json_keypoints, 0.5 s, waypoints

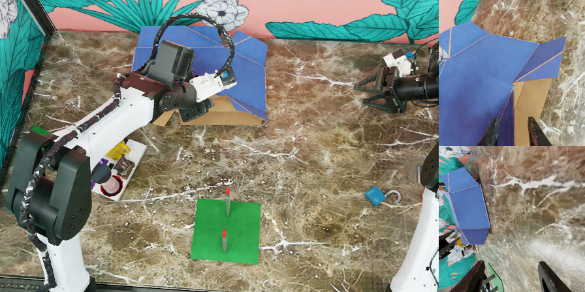R 518 -302 78, 22 76 -61, -17 -59 -79, 56. L 466 78 115, 45 -43 -78, -87 -39 -29, 32. Camera -3 3 873, 41 5 -91, 6 -100 -2
{"right": {"points": [492.0, -392.8, 151.9, 524.3, -279.3, 108.3, 511.5, -324.0, 48.3]}, "left": {"points": [411.5, 129.5, 209.0, 443.1, 68.0, 107.6, 488.4, 88.0, 122.7]}}

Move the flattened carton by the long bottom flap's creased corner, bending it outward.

{"right": {"points": [492.0, -392.9, 151.8, 524.3, -279.3, 108.4, 511.4, -323.9, 48.3]}, "left": {"points": [408.9, 129.7, 218.9, 458.1, 74.3, 124.1, 475.3, 82.4, 130.4]}}
